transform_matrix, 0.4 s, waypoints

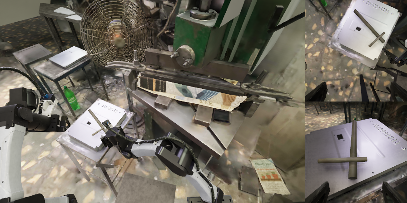R 364 187 94, 72 56 -42, 61 -79 0, 80. L 276 348 308, 48 -2 -88, -4 -100 0, 93. Camera -122 -41 863, 68 -3 -73, -5 -100 -1
right matrix: 0.329 0.612 0.719 0.364 0.258 -0.791 0.555 0.187 0.908 0.003 -0.418 0.094; gripper: 0.080
left matrix: 0.876 -0.037 0.480 0.276 -0.033 -0.999 -0.016 0.348 0.480 -0.002 -0.877 0.308; gripper: 0.093

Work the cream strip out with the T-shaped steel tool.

right matrix: 0.249 0.615 0.748 0.394 0.200 -0.788 0.582 0.222 0.948 0.005 -0.319 0.061; gripper: 0.042
